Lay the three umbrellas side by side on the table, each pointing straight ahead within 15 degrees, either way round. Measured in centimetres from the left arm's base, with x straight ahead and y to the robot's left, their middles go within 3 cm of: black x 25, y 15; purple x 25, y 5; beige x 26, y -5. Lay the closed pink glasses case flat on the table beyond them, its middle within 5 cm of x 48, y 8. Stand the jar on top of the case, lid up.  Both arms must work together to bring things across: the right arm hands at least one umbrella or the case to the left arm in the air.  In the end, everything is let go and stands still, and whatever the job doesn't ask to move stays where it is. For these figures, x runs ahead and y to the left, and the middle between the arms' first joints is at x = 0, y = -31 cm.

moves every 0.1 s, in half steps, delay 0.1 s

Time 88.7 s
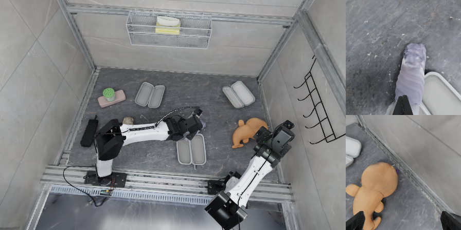C559 R620698337554565554571500430093 L528717363533575558579512440000

L480516492497500508500
L481514494497500508500
L481512494497500508500
L481512494497500508500
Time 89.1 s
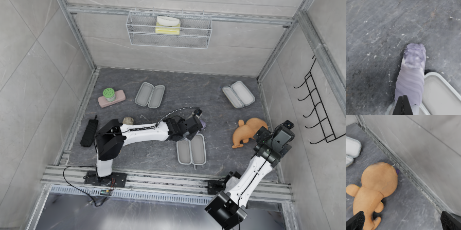C559 R620698337554565554571500430093 L529717363533575558579512440000

L483510493497500508500
L486506494498500505500
L489502496
L492498497
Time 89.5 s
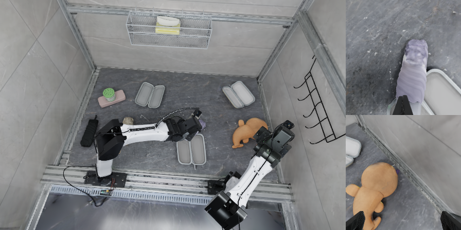C559 R620698337554565554571500430093 L527719362531576557578513439000

L497494499
L500490500
L500490500
L501492502
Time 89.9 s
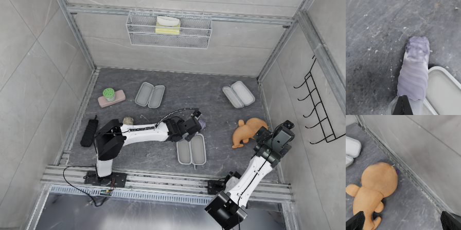C559 R620698337554565554571500430093 L526720362530577557578514439000

L503496501
hold
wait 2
L512506510491504504537
L522512518484506508537
